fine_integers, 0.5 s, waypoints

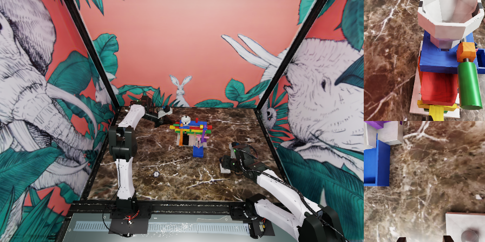R 236 -186 88, 53 32 -79, -4 -92 -40, 31. L 444 122 175, 5 -86 -51, -100 -4 -3, 0. Camera -129 56 874, 64 -1 -77, 1 -100 1
23573,-18631,8805,-26485,2142,-7498,3144,44422,12177,17456,16294,-15877,9537,0

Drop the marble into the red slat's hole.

20708,-20838,7690,-29158,1131,-7886,3136,44290,12282,16593,16275,-15711,9208,0
